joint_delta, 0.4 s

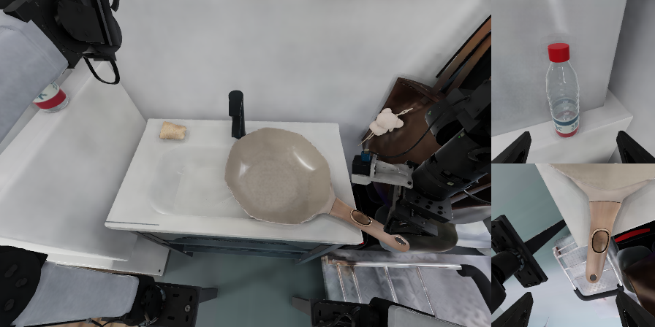R joints -12 85 74 -90 -3 -76, 203 -262 164, -18 10 -98, 88 -43 -20, 83. L joints 3 92 95 -34 -68 -28, 385 404 395, 28 94 -19, 96 -29 -2, 87. Camera 55 1 560, 52 8 -85, 9 -100 -4

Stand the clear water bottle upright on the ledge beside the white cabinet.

R497507512553509520501 L492497491445484474501
